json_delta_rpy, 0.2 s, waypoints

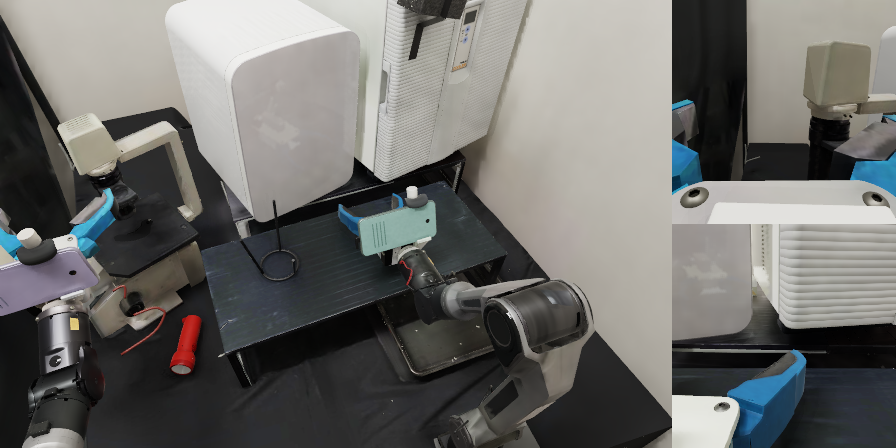R 479 -294 183, 99 -10 -8, -10 -99 4, 108. L 510 251 371, 97 -5 24, -6 -100 4, 123. Camera -121 37 839, 63 -27 -73, -39 -92 0

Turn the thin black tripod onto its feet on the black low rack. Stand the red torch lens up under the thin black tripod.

{"right": {"position": {"x": -18.1, "y": 15.8, "z": 10.0}, "rotation": {"roll": -3.2, "pitch": -1.0, "yaw": 2.7}, "grip": 0.73}, "left": {"position": {"x": -22.5, "y": -17.9, "z": -21.6}, "rotation": {"roll": -1.1, "pitch": 8.0, "yaw": -3.4}, "grip": 0.87}}
